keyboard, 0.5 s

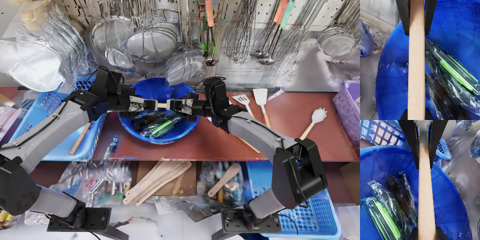R -16 609 472, -84 39 36, 7 -59 80, 18. L -118 603 473, 60 66 46, -6 60 -79, 14. Camera 825, 1 83 56, 100 -2 0

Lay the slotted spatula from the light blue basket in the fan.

R> x18 L> a1 f1 x14
